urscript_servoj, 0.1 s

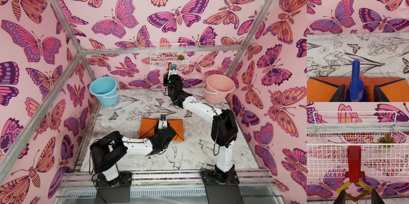R joints 35 116 98 15 37 0, 545 -50 346, 100 -4 -4, -4 -100 1, 30. L joints -64 96 45 25 -56 -23, 302 10 162, 96 -7 -25, -7 -100 1, 36. Camera -118 65 872, 63 0 -78, -2 -100 -2
servoj([0.6162, 2.0174, 1.7106, 0.2697, 0.6456, 0.0038]) # right
rq_move(171) # right
servoj([-1.1252, 1.6790, 0.7791, 0.4385, -0.9819, -0.4014]) # left
rq_move(156) # left

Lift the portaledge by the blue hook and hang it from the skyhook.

servoj([0.6393, 1.9514, 1.6622, 0.2982, 0.6419, 0.0065]) # right
servoj([-1.1082, 1.6948, 0.7647, 0.4783, -0.9632, -0.3750]) # left
rq_move(155) # left
